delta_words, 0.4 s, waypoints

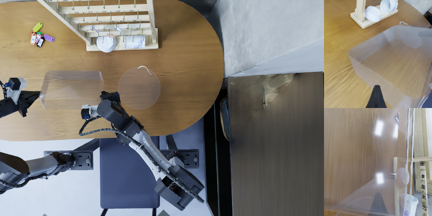R -219 994 41, -51 65 56, -2 -66 75, 0. L -462 973 39, 69 59 41, 68 -33 -66, 0. Camera 1104, 1 100 -2, 100 -1 0

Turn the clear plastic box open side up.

R right 52 up 31 near 26 tipnear 28 cw 9 tipleft 16 L right 79 up 14 near 21 tipnear 25 ccw 12 tipright 5
